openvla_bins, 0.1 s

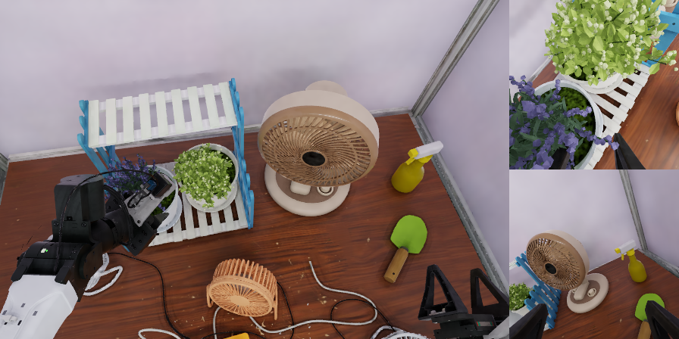R 310 162 546, -6 -86 50, 90 17 40, 93. L -190 78 691, 37 -18 91, 70 70 -15, 37. Camera 807, 1 -50 -86

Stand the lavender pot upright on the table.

128 128 128 128 128 128 255 128 128 132 128 128 128 99
